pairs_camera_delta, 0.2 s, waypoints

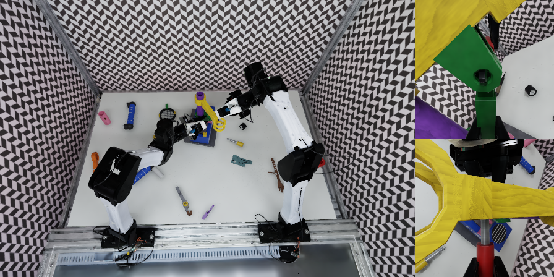R 63 -104 852, -67 26 70, -44 -90 -8, 15. L -13 -80 896, 83 -48 29, 42 88 24, 13. Camera 943, 2 -49 -87

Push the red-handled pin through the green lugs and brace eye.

R: position x=-22 y=+12 z=-7 rotation rx=+0.5 ry=-0.8 rz=-0.6 grip=-15 | L: position x=+1 y=+0 z=+0 rotation rx=+0.4 ry=-0.1 rz=-0.1 grip=-13
